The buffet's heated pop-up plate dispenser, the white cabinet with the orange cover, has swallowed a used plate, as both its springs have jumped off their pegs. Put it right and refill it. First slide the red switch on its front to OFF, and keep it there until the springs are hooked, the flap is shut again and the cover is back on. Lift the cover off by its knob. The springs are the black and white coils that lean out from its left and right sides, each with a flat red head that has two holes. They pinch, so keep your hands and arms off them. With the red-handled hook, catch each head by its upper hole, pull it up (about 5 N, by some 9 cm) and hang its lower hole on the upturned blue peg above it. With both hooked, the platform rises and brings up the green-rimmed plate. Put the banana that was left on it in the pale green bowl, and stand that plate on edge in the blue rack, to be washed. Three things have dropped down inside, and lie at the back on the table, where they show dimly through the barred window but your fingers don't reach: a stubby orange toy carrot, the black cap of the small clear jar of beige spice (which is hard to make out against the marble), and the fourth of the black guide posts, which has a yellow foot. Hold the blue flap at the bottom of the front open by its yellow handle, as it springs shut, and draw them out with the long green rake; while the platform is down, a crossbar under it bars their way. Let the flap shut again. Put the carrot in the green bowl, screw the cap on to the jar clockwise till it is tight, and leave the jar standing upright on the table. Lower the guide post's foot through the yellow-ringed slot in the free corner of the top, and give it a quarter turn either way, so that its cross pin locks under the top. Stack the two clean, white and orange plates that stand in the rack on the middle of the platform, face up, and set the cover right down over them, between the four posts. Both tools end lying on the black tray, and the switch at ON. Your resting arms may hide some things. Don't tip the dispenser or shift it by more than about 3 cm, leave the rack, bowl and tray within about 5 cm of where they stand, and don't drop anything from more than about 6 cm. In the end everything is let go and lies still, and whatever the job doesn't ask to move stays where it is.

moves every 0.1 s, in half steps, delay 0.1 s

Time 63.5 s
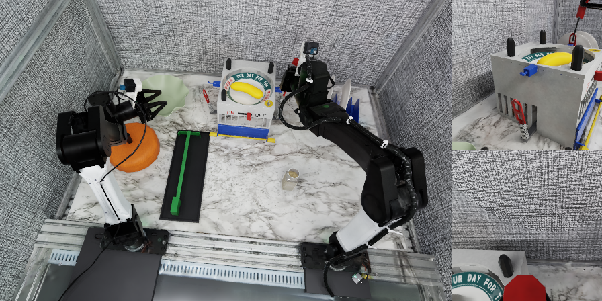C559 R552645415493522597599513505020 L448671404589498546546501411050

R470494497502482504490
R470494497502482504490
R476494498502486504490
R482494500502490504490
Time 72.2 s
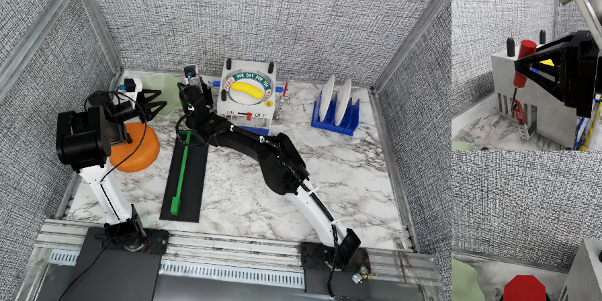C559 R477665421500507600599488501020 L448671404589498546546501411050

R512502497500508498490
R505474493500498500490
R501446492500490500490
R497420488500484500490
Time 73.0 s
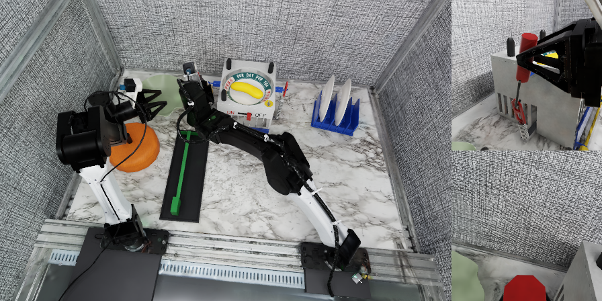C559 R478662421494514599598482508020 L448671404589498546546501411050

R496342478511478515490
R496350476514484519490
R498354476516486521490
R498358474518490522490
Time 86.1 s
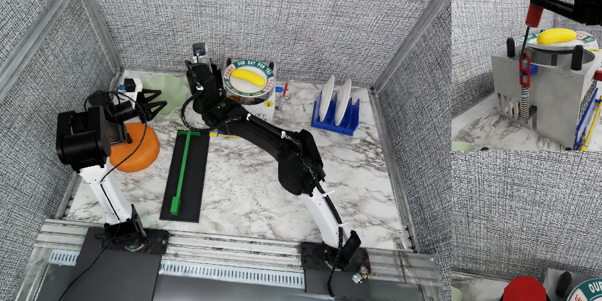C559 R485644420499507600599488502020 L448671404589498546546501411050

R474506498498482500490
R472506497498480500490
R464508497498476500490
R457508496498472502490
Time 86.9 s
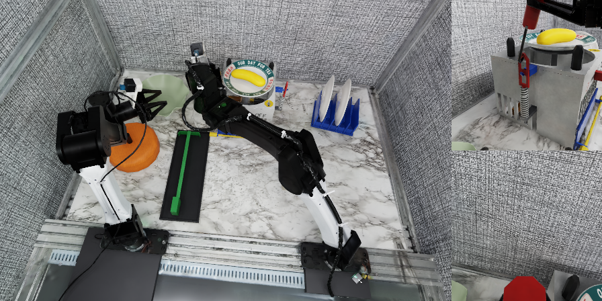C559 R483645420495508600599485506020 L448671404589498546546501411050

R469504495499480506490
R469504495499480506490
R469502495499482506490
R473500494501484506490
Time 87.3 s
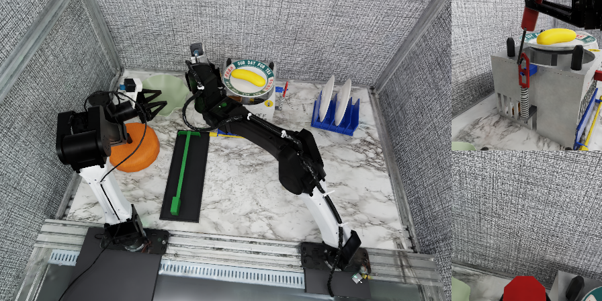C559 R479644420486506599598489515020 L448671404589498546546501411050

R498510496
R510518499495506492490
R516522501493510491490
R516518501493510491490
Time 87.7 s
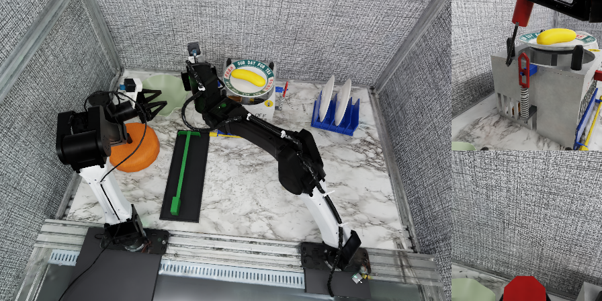C559 R477643419481505598598492519020 L448671404589498546546501411050

R516516501495510490490
R514510501495508492490
R510506501497506494490
R506502499
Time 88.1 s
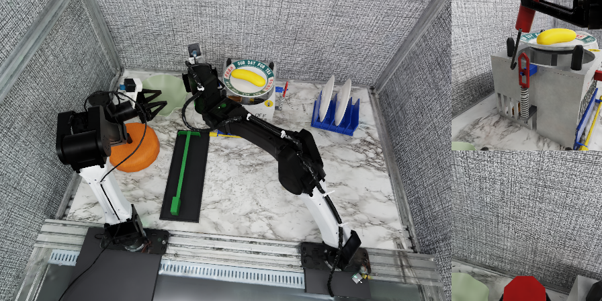C559 R479646419485508599598489516020 L448671404589498546546501411050

R502496500
R500494500
R498494500
R498492500
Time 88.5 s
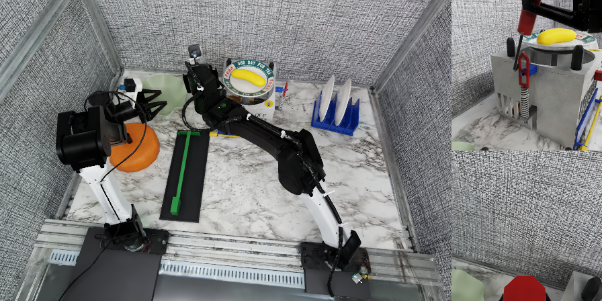C559 R479646419486509599598488515020 L448671404589498546546501411050

R498492500
R498492500
R498492500
R498492500
R498494500
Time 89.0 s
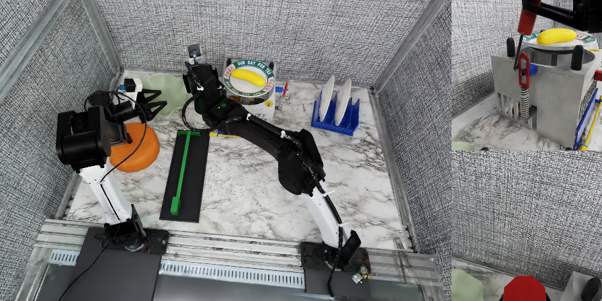C559 R479646419486509599598488515020 L448671404589498546546501411050

R500496500
hold
hold
R497470484
R495442468
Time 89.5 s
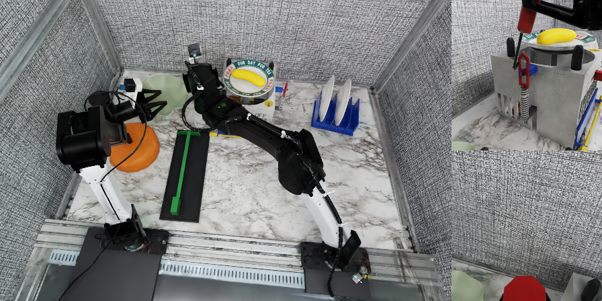C559 R479646419486509599598488515020 L448671404589498546546501411050

R488436453501490490490
R483436441502484480490
R485456441503478470490
R483480447503472462490
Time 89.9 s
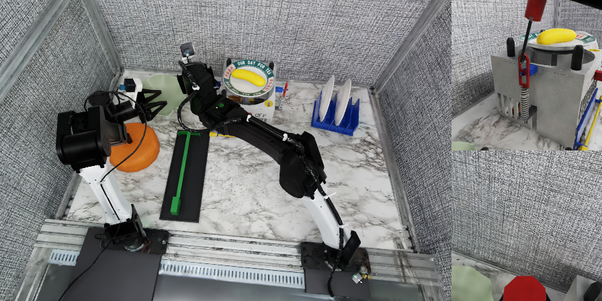C559 R475639412480509598596481521020 L448671404589498546546501411050

R480510452500468456490
R478526454500466452490
R478530452499466450490
R479524448502464452490
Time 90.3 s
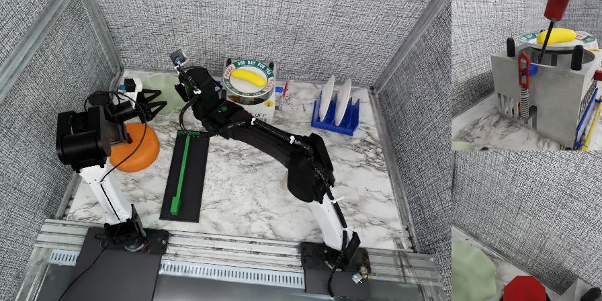C559 R471644406469517594585460535020 L448671404589498546546501411050

R483516445502464454490
R487516445502464456490
R489516447502462456490
R493524446502462454490
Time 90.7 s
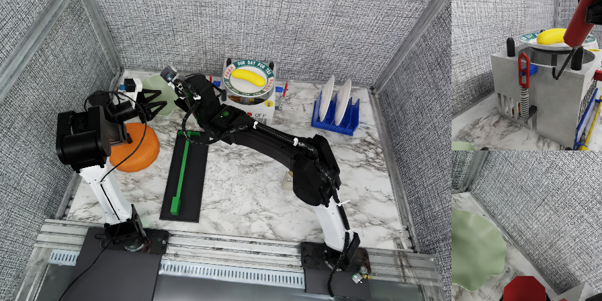C559 R468649399458525587566443548020 L448671404589498546546501411050

R495530446502462454490
R497534444502464454490
R499534444502462454490
R501534444500462454490
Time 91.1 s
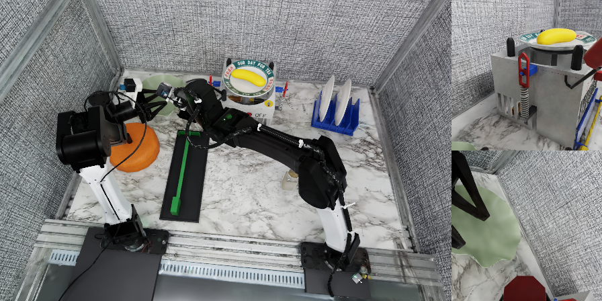C559 R467655392451536579542430558020 L448671404589498546546501411050

R505536445500462452490
R507536445500464452490
R509540443500464452490
R511544443500464452490
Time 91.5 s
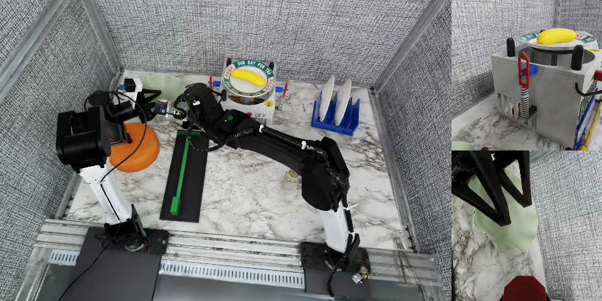C559 R466661386448547571515423562020 L448671404589498546546501411050

R513544443500462452490
R517544444498462452490
R519544444498462452490
R519542444498464452490
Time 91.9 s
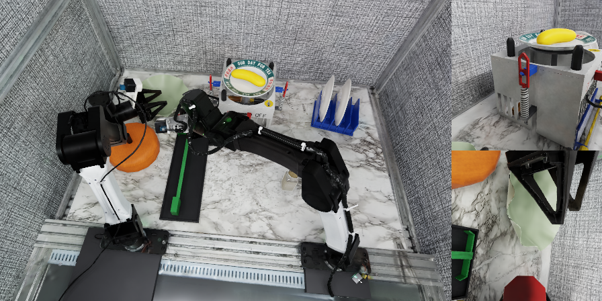C559 R467669380449560562486423563020 L448671404589498546546501411050

R517540444498464452490
R515536446500464452490
R515542448498462452490
R518556450497464450490
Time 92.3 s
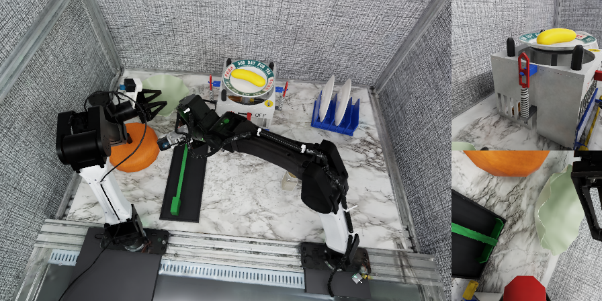C559 R468672373453570554459428557020 L448671404589498546546501411050

R520570450495464446490
R520582450493464444490
R520588450493464442490
R524588450493466440490
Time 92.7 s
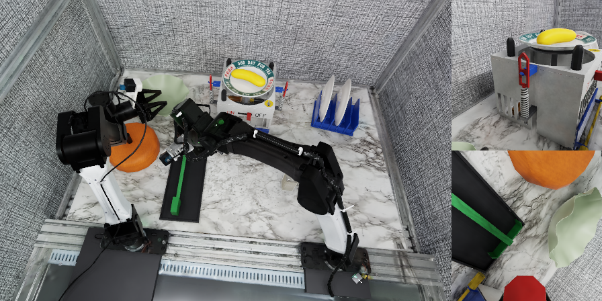C559 R468678366460579547436439547020 L448671404589498546546501411050

R527584449495466440490
R530580451495468440490
R534578453497468440490
R534578455496468438490
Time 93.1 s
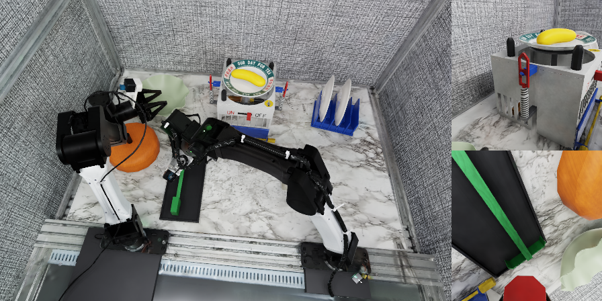C559 R467685359471586541417456534020 L448671404589498546546501411050

R536578455496468438490
R538578452496468436490
R540582452496468436490
R542582452496468434490
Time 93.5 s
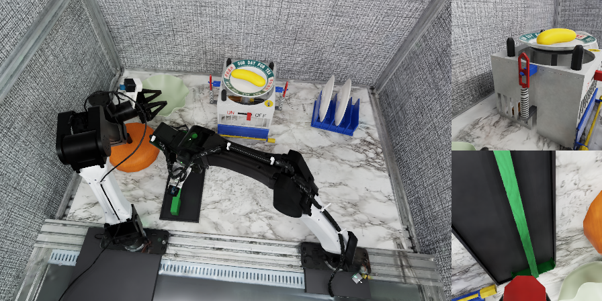C559 R467693352484591538405475519020 L448671404589498546546501411050

R541592464497476446490
R542594478496486458490
R545590488495494468490
R538582495496496476490
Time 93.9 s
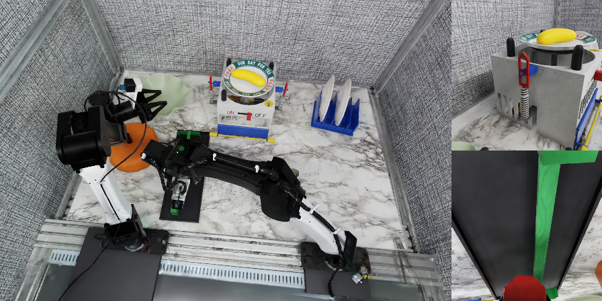C559 R468702347495593537401491508020 L448671404589498546546501411050

R532576497498498480490
R530570497498498480490
R528558499498500482490
R530554499496500482490
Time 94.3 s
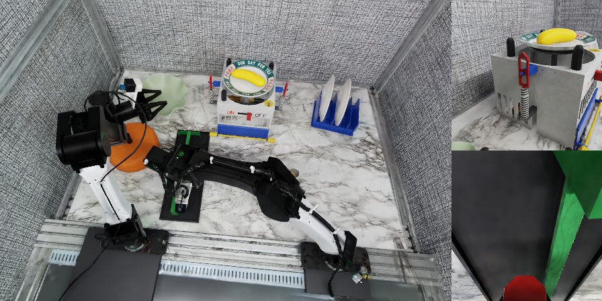C559 R468708348495593538401492507020 L448671404589498546546501411050

R532554497496500482490
R534554497494500480490
R536558495494500480490
R536560495494502480490
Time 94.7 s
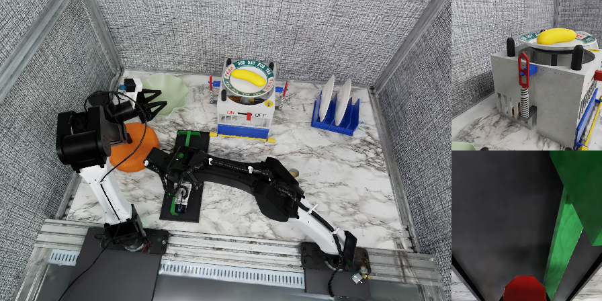C559 R467709348495592538401492507020 L448671404589498546546501411050

R536564495494502480490
R538562495494502480490
R538562495496502480490
R538560497496502480490
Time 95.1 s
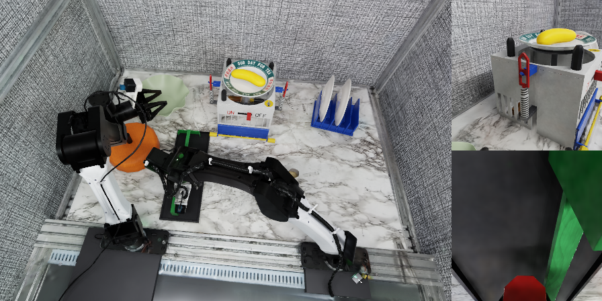C559 R467710347494593536401491506020 L448671404589498546546501411050

R538556501498502480490
R539554505500504480490
R541552506500504480490
R539550506498504480490
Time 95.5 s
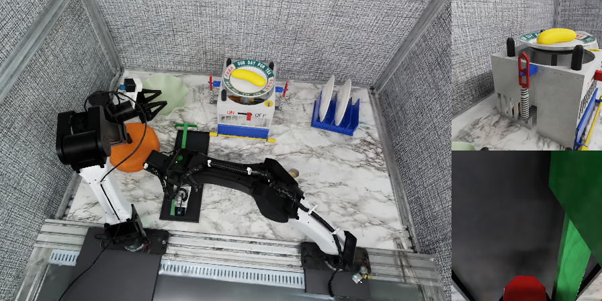C559 R467710346494593536401491505020 L448671404589498546546501411050

R539550505498504480490
R539550506498504480490
R539550506498504480490
R539550505498504480490
R539550506498504480490
R539550506500504480490
R539550506498504480490
R500500500500500500490
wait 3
R504504500
R504504500
R506504499
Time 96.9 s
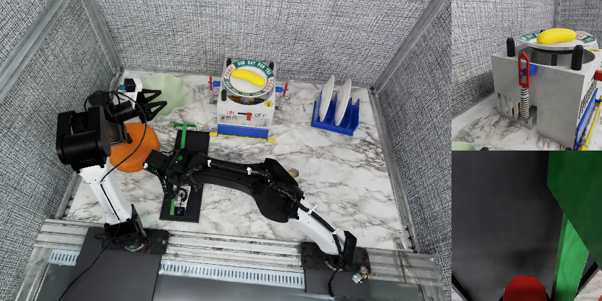C559 R466710346493593536401490505020 L448671404589498546546501411050

R508504499
R508504497
R510496499
R514488501
R518480500
R520472502499502494490
R527472506499502492490
R531472507499502490490
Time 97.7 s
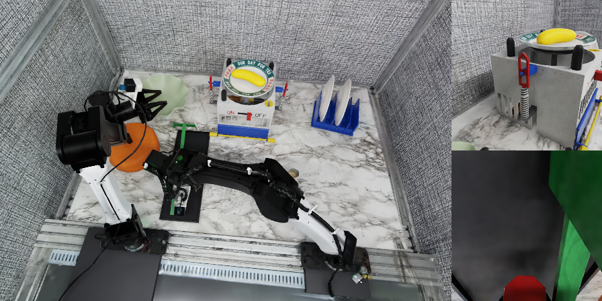C559 R467710346494593536400492505020 L448671404589498546546501411050

R527472510499504492490
R523472512499504492490
R523474510499504492490
R525482510499504490490
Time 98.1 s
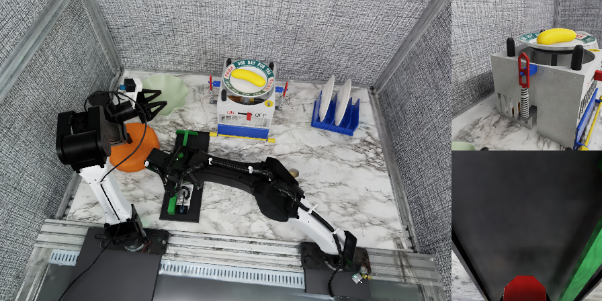C559 R469708347498593537400495506020 L448671404589498546546501411050

R525492506499502490490
R518494504499502492490
R512496503497502494490
R510496501
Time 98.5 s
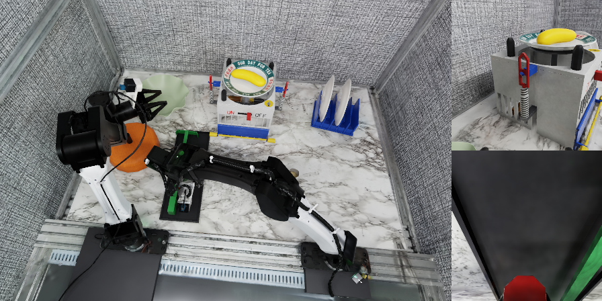C559 R471707348501593537400498507020 L448671404589498546546501411050

R508496501
R510500501
R508500501
R506502501
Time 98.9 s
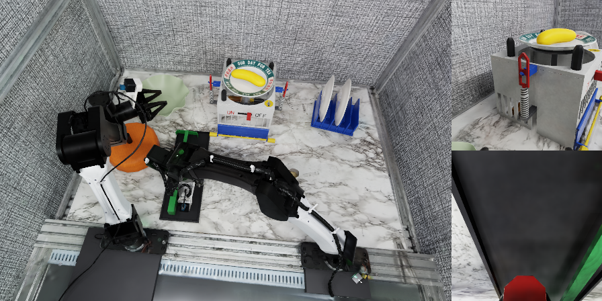C559 R472707348502593536400499507020 L448671404589498546546501411050

hold
hold
hold
hold
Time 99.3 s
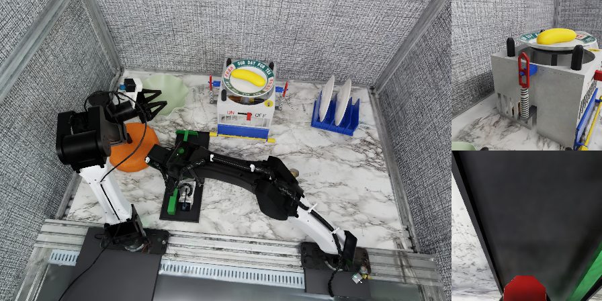C559 R473707348503593536400500508020 L448671404589498546546501411050

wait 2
R496510498
R496520498
R496530498
R496538496500498502490
R498540496
R496536496
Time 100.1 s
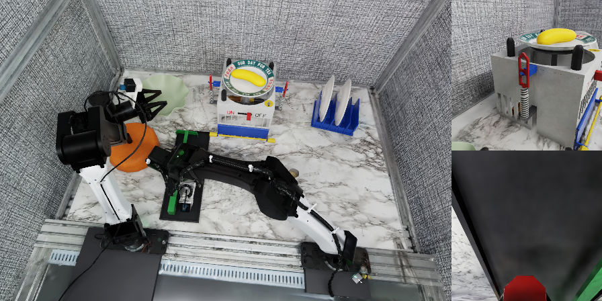C559 R473711348504593536400501508020 L448671404589498546546501411050

R492526497
R494526497
R495528494
R497532494
